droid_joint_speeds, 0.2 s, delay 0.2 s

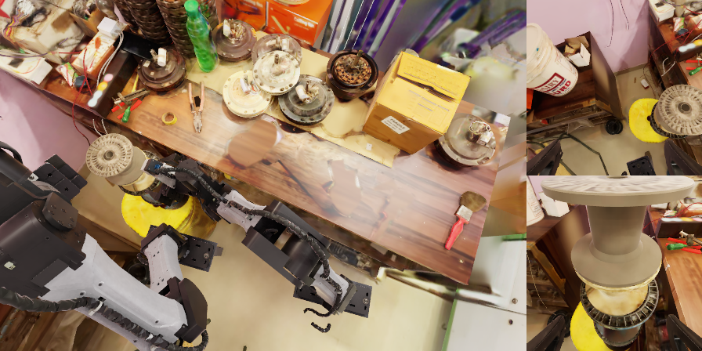R joints 67 124 71 33 -19 -6, 172 328 104, 4 94 -33, 100 -5 -2, 93. L joints 57 50 92 -85 -20 3, 42 399 377, 9 76 -64, 90 -33 -27, 93. Camera 48 -14 820, 27 7 -96, 26 -97 0

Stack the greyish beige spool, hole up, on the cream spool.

[-0.01, 0.01, 0.01, -0.06, -0.02, -0.02, 0.00, 0.00, 0.00, 0.00, 0.00, 0.00, 0.00, 0.00]
